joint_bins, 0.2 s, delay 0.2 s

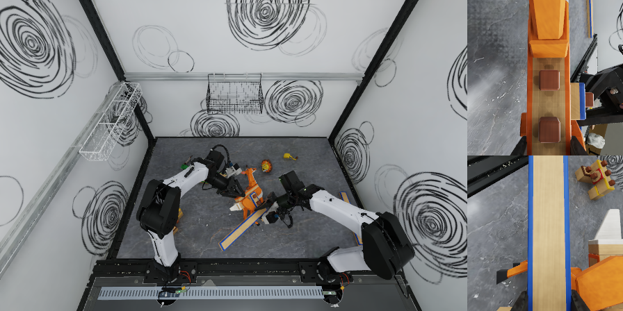R joints 29 81 47 -31 -49 -99, 195 -49 124, -12 79 -60, 68 50 53, 31. L joints -25 105 75 -51 55 -6, 269 29 139, -25 -79 -55, -27 -49 83, 32. Camera -126 65 886, 64 -1 -77, 0 -100 1

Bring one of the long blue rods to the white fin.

128 127 128 128 127 128 50 128 128 127 128 125 127 52
